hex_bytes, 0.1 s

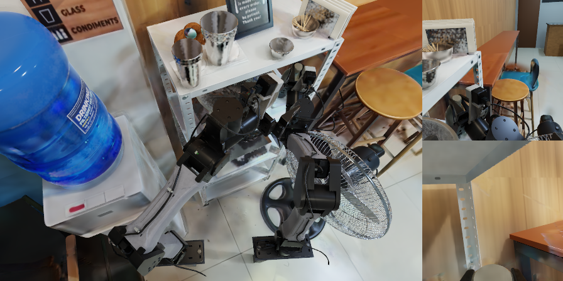R 284 597 627, 13 -36 92, 99 11 -9, 30. L 156 450 376, 79 -2 61, 61 3 -79, 91. Camera 458, -2 87 50, 100 2 0

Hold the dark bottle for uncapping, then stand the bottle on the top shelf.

8217F57C08317D47E9FFF7558467DC7AF7F97F9000
